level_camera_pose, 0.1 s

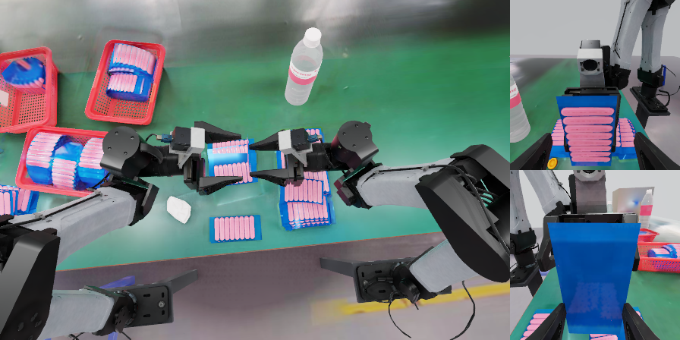R 0 555 166, -100 2 -5, -5 4 100, 54. L -37 517 160, 100 1 5, 5 -2 -100, 80. Camera 700, 0 97 26, 100 0 0
R500639292400502495495504600054 L491629290600501505505498400080

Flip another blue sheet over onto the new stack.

R500637291400501494494502600049 L491629290600501506506498400080
